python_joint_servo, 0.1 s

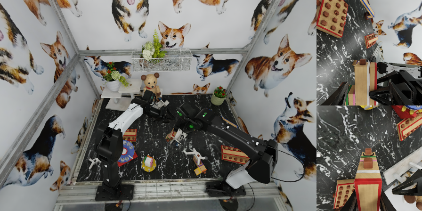R joints 44 88 84 -61 -4 -105, 252 -42 212, 26 35 -90, 45 78 43, 31. L joints -25 108 93 -48 60 -19, 322 -12 231, -16 -88 -45, -29 -40 87, 61. Camera -130 71 884, 65 -2 -76, -3 -100 0
right.servo_j([0.760, 1.534, 1.470, -1.059, -0.074, -1.824])
right.gripper.move(0.031)
left.servo_j([-0.443, 1.884, 1.631, -0.839, 1.048, -0.328])
left.gripper.move(0.061)

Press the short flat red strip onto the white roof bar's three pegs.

right.servo_j([0.765, 1.516, 1.477, -1.039, -0.078, -1.816])
right.gripper.move(0.000)
left.servo_j([-0.446, 1.882, 1.620, -0.837, 1.061, -0.335])
